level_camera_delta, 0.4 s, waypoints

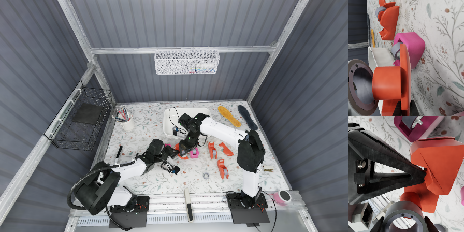R 46 751 345, -34 89 -32, 65 46 60, 42. L 7 793 366, 75 53 40, -45 85 -27, 9. Camera 886, -1 77 63, 100 1 0

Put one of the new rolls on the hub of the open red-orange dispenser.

R498514504502501498458 L502500498500500499491
